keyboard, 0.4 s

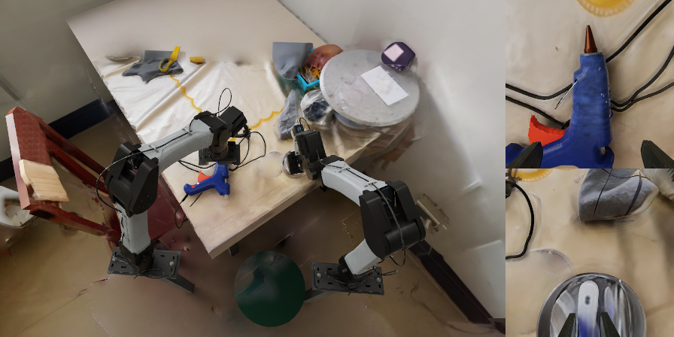R 150 894 500, -16 79 59, 97 1 25, 21. L -102 877 479, -3 99 15, 100 3 3, 82. Camera 956, 0 89 46, 100 0 0

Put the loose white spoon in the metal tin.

R> s1 x5 L> w1
